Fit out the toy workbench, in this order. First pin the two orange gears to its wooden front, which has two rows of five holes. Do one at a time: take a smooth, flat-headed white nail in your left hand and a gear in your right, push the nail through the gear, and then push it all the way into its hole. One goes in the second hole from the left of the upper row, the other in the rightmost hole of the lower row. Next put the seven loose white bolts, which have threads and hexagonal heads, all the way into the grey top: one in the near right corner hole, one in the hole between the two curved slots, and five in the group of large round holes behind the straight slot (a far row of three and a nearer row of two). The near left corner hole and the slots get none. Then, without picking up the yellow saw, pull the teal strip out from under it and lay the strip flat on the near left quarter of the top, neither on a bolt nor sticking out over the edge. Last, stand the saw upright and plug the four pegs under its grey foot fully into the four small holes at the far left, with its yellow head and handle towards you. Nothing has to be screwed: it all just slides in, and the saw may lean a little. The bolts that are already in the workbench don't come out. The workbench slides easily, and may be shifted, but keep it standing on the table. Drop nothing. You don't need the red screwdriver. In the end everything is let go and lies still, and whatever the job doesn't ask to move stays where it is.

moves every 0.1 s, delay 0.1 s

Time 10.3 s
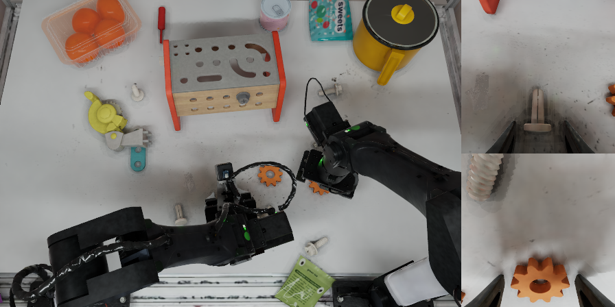C570 R553722304499600499593500462074 L500720300489572568599500515047

L500502499
hold
hold
R499500499500500501460
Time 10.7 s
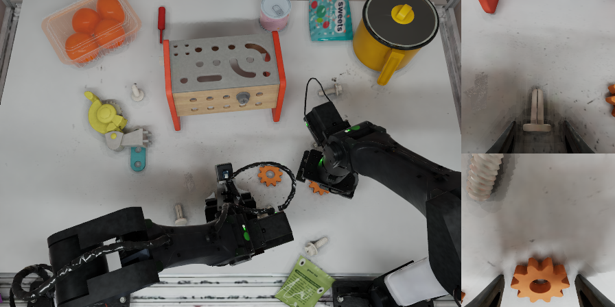C570 R553722304499600499593500462074 L500720300489572568599500515047

R499500499500500501460
R500500500500500500460
R500500499500500500460
R500500499500500500460
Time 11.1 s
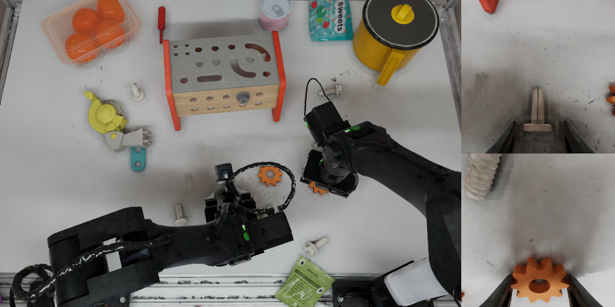C570 R553722304500600499593500462055 L500720300489572568599500515047

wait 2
R499484499500499501490
R499469499499498502490
R486453501500484514490
R474442504501470526490
R463444502504457534490
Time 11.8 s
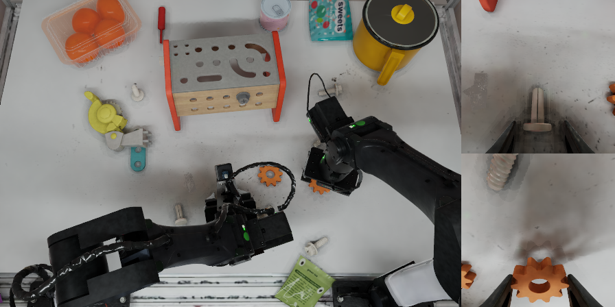C570 R550713304490599498595509471055 L500720300490573568599500515047

R455451497506449537490
R449458493511446539490
R446459495516445541490
R446459498522447543490
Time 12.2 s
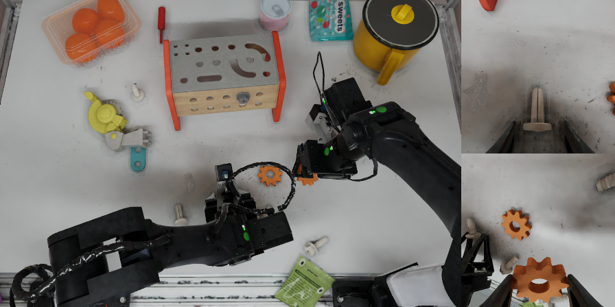C570 R538702304458591492589542516055 L500720300490573568599500515047

R445457501526449545490
R446460502530451546490
R446461504533453547490
R446461504537456549490
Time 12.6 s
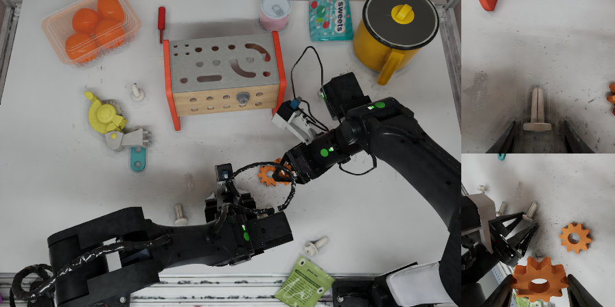C570 R525695303432571484550562560055 L500720300490573568599500515047

R447459504539458550490
R451460502539463550490
R456461503538467549490
R468466502534475543490
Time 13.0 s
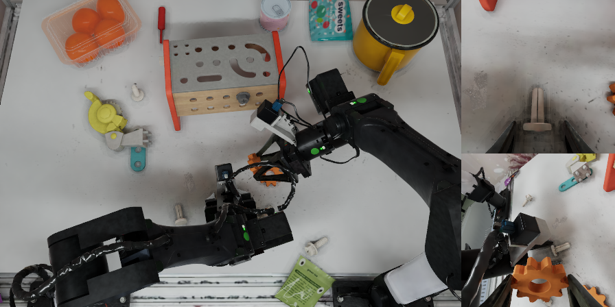C570 R512689304415546474500548588055 L500720300490573568599500515047

R476470502529480538490
R485475501521487527490
R489480500513492519490
R492482500508495512490
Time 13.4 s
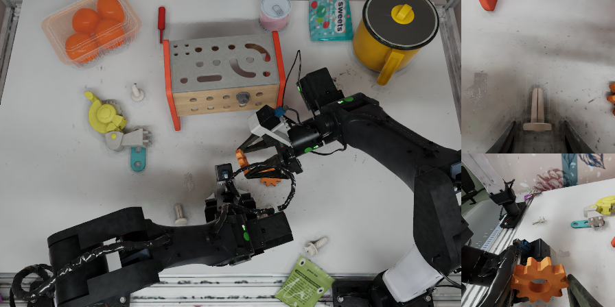C570 R507685305409530470478526594055 L500720300490573568599500515047

R493485500505496509490
R495487499503497507490
R495488499502497506490
R495488499502497506490
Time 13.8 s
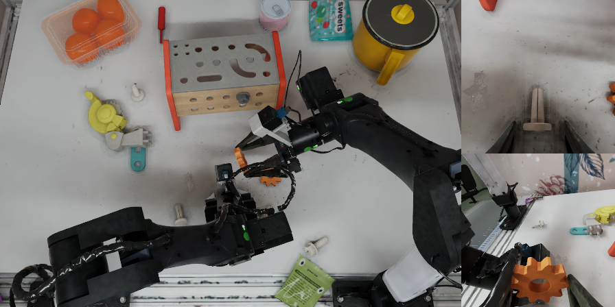C570 R507684305409529470476522595055 L500720300490573568599500515047

R495488499502497506490
R495488499502497506490
R495489499501498505490
R495489499501498505490
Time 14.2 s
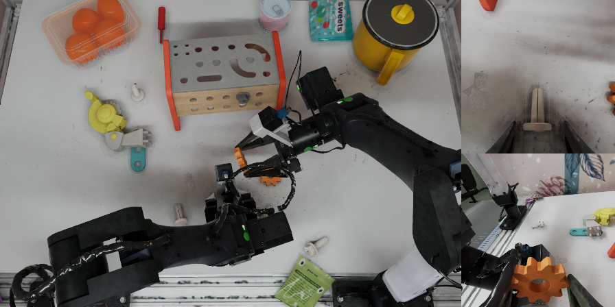C570 R507684305409528470476521595055 L500720300490573568599500515047

R495489499501498505490
R496489499500498505490
R496489498500498505490
R496489498500498504490
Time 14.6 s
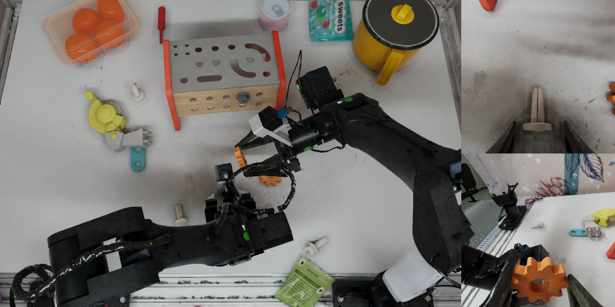C570 R507684306409528470475520595055 L500720300490573568599500515047

R496489498500498504490
R496489498500498504490
R496489498500498504490
R496490498500498504490
R496490499500498504490
R497491500500498503490
R498493500500499503490
R498495500
